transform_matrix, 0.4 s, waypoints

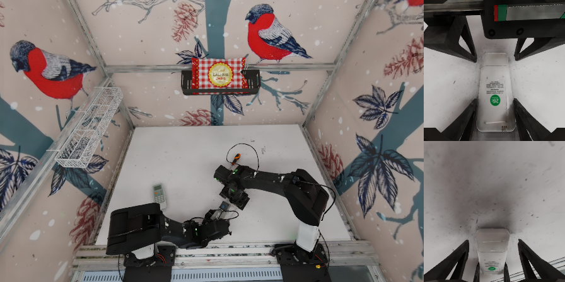R 215 -49 25, 0 -1 -100, -60 -80 0, 77. L 148 6 16, 60 -47 -65, -62 -78 -1, 58. Camera -117 55 875, 64 -1 -77, -1 -100 0
right matrix: 0.797 -0.604 0.000 0.215 -0.604 -0.797 -0.006 -0.049 0.003 0.005 -1.000 0.025; gripper: 0.077
left matrix: 0.502 -0.621 0.602 0.148 -0.408 -0.784 -0.469 0.006 0.763 -0.010 -0.647 0.016; gripper: 0.058

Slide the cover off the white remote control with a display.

right matrix: 0.797 -0.604 -0.007 0.215 -0.604 -0.797 -0.011 -0.049 0.001 0.013 -1.000 0.021; gripper: 0.068
left matrix: 0.502 -0.621 0.602 0.148 -0.407 -0.784 -0.469 0.006 0.763 -0.010 -0.646 0.016; gripper: 0.057
